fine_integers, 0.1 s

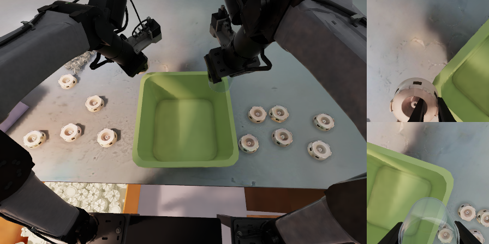R 387 -108 213, 34 12 -93, 36 -93 1, 66. L 452 126 167, 43 -24 -87, -71 -68 -16, 20. Camera 63 -16 578, 43 2 -90, 3 -100 -1
38744,-10837,21285,-29785,-5549,-5551,6600,45217,12629,16699,27362,-12305,7826,1961

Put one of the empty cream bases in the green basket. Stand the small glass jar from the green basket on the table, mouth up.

44673,-16775,20584,-30207,-3613,-6026,5514,41194,6668,18969,25733,-14524,8410,644
